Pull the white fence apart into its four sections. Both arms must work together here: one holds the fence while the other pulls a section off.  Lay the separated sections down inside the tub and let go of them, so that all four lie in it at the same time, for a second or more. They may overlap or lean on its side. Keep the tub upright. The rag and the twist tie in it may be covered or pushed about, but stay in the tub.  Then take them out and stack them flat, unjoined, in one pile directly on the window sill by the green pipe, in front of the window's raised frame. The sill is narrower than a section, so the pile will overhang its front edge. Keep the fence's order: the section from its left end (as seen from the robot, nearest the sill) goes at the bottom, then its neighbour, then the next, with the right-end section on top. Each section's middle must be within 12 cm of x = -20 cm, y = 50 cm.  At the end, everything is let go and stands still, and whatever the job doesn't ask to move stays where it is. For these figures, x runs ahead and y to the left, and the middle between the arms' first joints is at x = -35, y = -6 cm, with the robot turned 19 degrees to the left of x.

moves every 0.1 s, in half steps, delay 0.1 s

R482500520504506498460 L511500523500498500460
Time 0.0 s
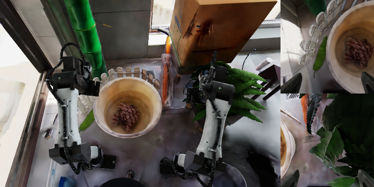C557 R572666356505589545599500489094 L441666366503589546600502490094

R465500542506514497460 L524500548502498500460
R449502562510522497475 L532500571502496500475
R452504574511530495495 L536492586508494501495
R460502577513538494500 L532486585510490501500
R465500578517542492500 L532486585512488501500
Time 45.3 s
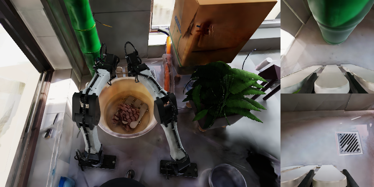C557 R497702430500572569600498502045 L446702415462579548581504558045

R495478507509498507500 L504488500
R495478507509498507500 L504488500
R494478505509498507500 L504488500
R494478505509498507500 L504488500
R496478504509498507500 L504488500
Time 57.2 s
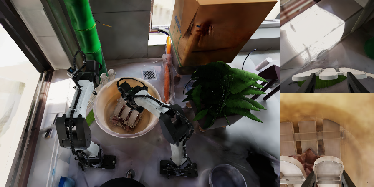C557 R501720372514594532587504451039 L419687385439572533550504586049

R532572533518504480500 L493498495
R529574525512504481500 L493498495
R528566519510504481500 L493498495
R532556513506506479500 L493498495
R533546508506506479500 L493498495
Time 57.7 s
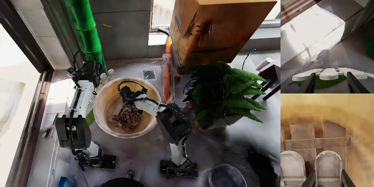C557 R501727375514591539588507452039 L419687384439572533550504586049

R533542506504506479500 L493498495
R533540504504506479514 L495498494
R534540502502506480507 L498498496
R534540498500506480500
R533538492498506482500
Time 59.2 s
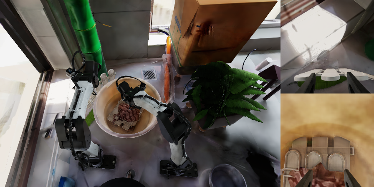C557 R498718381514588546589510455050 L418687384438571533549502587049

R493456525510472483500
R484454532512468485500
R476458539514466484500
R474460539515470488500
R465460546517466490500
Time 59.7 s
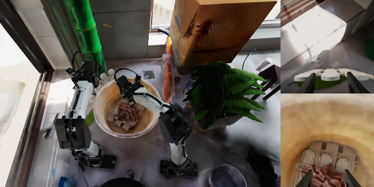C557 R493707386507584554596510473050 L418687384438572533549502587049

R459468549515464490500
R463478544513468490500
R455480549511466493500
R452488552511462491500
R457496549509466493500
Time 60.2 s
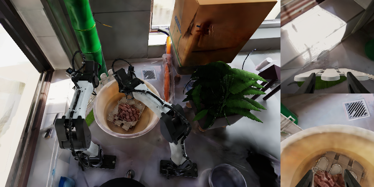C557 R485695394495577564599511495050 L418687384438572533549502587049

R456492553511466493500
R452488558511464495500
R454490554511468495500
R450490554511464495500
R446492556511462495500
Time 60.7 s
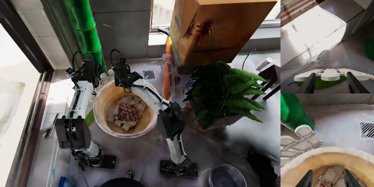C557 R476687403481571568598510517050 L418687384438572533549502587049

R452500552509466495500
R450506554509464495500
R448512554509462495500
R453518548507466495500
R457534543505468493500
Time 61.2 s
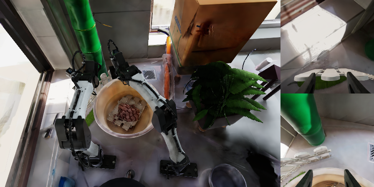C557 R467679413466563570592508538050 L418687384438572533549502587049

R460544537503472492500
R460548537503474492500
R471552527499480492500
R480558520497484492500
R484558520495486493500
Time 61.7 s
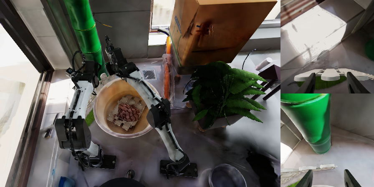C557 R459679419455558568585504552050 L418687384438571533549502587049

R486556520495488493500
R484556522495490494500
R488562517493492493500
R490562517493492493500
R490564517493492493500
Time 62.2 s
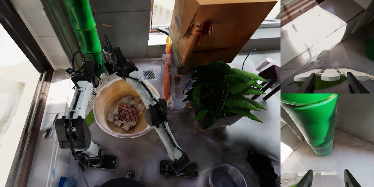C557 R456680422451556567582502558050 L418687384438571533549502587049

R493564513491494493500
R497560510491496493500
R501556510491498493500
R501552510491498495500
R501550510491498495500
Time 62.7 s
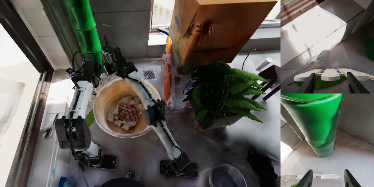C557 R455681423450556566580502560050 L418687384438571533549502587049

R501552510491498495500
R501554510491500495500
R499554510491500495500
R499554510491500495500
R499552510491500495500
R499552510491500495500
R499552510491500495500
R499552510491500495500
R499552510491500495500
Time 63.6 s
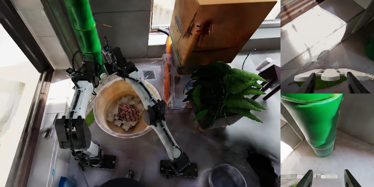C557 R455681423449556565580502560050 L418687384438571533549502587049

R501548510491500495500
R503530506496500496500
R502508504
R500496500
R498494500
